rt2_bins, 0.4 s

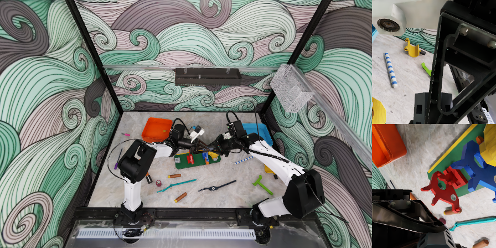R 296 -80 180, 23 67 -70, -48 -55 -68, 29. L 299 -63 171, -19 -98 -11, -85 10 52, 29. Camera -135 54 887, 65 0 -76, 1 -100 1

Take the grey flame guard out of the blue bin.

0 128 126 129 128 128 128 137 128 128 128 128 128 128 255
